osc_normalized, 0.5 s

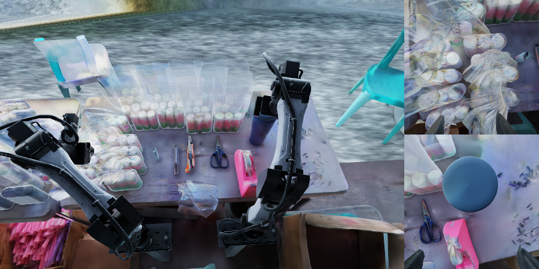R 343 -289 283, 38 -10 -92, -25 -97 0, 91. L 233 348 281, 54 -5 -84, -9 -100 0, 50. Camera -150 -14 953, 53 -3 -85, -6 -100 0

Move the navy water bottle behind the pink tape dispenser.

[0.001, 0.003, -0.004, 0.000, 0.000, 0.000, -1.00, 0.000, 0.000, 0.000, 0.000, 0.000, 0.000, -0.10]
